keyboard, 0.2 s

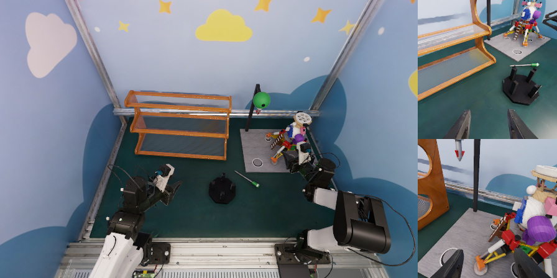R 388 709 520, -28 16 95, 95 -11 30, 58. L -115 683 359, 59 34 74, 78 0 -62, 44. Camera 882, 2 77 64, 100 -2 0

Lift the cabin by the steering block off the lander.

R> d24 r13 w26 i5 e5 j4 z20
